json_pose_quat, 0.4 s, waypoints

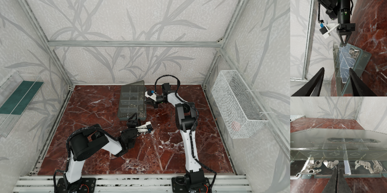R 510 -62 60, 4 93 -36, 100 -2 6, 0. L 359 -12 104, 97 -21 -8, -14 -27 -95, 55. Camera -118 -62 888, 64 0 -77, 0 -100 0
{"right": {"position": [0.510, -0.062, 0.060], "rotation": [0.379, -0.578, -0.590, -0.418], "gripper": 0.000}, "left": {"position": [0.359, -0.012, 0.104], "rotation": [0.343, -0.542, 0.496, -0.585], "gripper": 0.055}}

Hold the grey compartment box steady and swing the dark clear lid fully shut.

{"right": {"position": [0.504, -0.058, 0.031], "rotation": [0.393, -0.586, -0.585, -0.401]}, "left": {"position": [0.361, -0.012, 0.113], "rotation": [0.344, -0.538, 0.487, -0.596]}}
